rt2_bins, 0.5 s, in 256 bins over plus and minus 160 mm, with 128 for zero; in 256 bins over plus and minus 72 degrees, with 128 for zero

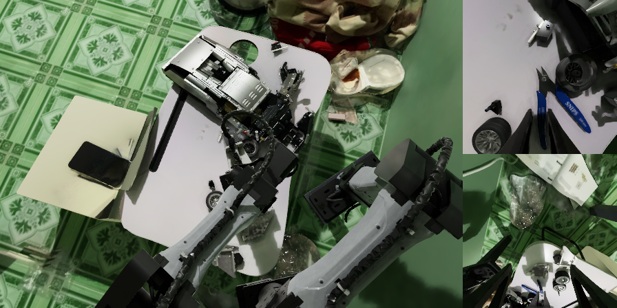R -74 1 97, 0 -1 -100, 36 93 -1, 84. L 164 -86 24, 36 -6 -93, -22 -97 -2, 24. Camera 59 5 799, 20 -13 -97, -54 -84 0

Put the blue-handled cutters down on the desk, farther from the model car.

0 128 128 128 128 128 128 26 128 128 128 128 128 128 191
